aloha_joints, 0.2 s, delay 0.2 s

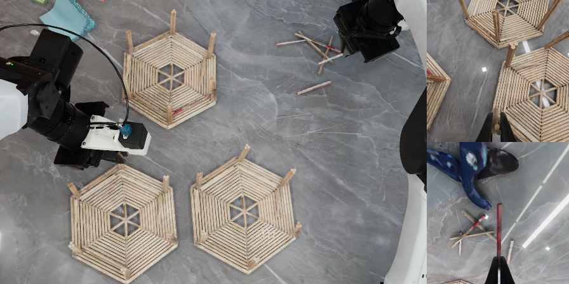R joints 0 133 119 -70 -6 65, 472 -293 72, 8 9 -99, -91 -41 -11, 4. L joints -20 102 66 -50 36 84, 274 102 80, -14 -57 -81, -96 26 -2, 10. Camera 0 2 875, 35 -6 -94, -2 -100 5
[-0.347, 1.775, 1.158, -0.870, 0.626, 1.467, 0.10, -0.007, 2.317, 2.069, -1.229, -0.096, 1.139, 0.04]

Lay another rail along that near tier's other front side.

[-0.347, 1.775, 1.158, -0.870, 0.626, 1.467, 0.07, -0.029, 2.328, 1.959, -1.070, -0.031, 1.088, 0.01]
